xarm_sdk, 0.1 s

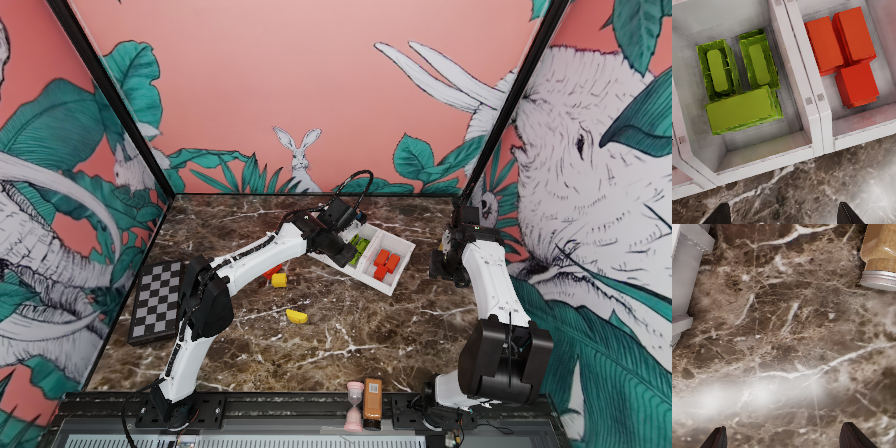R 298 -355 163, 23 -5 -97, -18 -98 1, 55. L 379 -91 150, 36 -33 -87, -73 -69 -4, 52. Camera -118 -61 887, 63 -1 -77, 0 -100 1
right.set_servo_cartesian([298.1, -355.1, 162.8, 179.6, -13.5, -10.2])
right.set_gripper_position(510)
left.set_servo_cartesian([378.9, -91.1, 150.1, -177.6, -29.1, -47.7])
left.set_gripper_position(483)

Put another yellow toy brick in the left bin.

right.set_servo_cartesian([298.1, -355.1, 163.1, 179.6, -13.5, -10.2])
left.set_servo_cartesian([369.0, -49.3, 159.9, -175.4, -26.0, -58.0])
left.set_gripper_position(485)
